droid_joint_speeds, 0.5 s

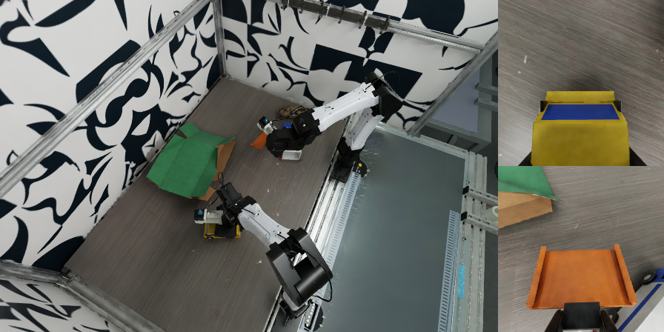R joints 41 87 59 -44 38 48, 307 -173 132, 59 -29 -75, -28 -95 15, 29. L joints -29 97 58 -33 -25 -49, 339 201 59, 43 24 -87, 42 -91 -4, 58. Camera 127 384 944, 22 -45 -87, -90 -44 0

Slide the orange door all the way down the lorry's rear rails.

[-0.38, 0.05, 0.36, -0.54, -0.31, 0.02, 0.83, -0.25, -0.11, -0.12, 0.08, 0.11, 0.22, 0.52]
